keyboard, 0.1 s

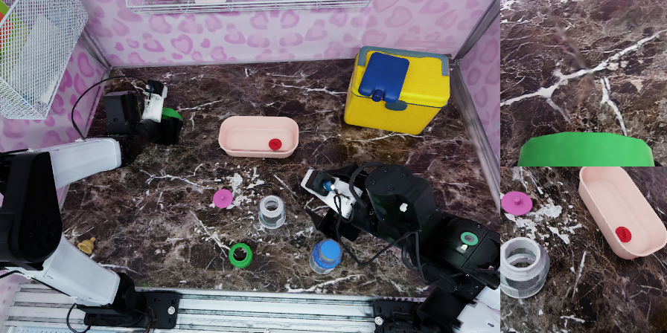R 96 528 210, -54 60 59, 54 -29 79, 80. L -272 617 468, 16 65 74, 96 6 -26, 68. Camera 699, -7 88 46, 100 8 0

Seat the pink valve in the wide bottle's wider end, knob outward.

L> a8 r1 s10 k4 e1 j2 x41
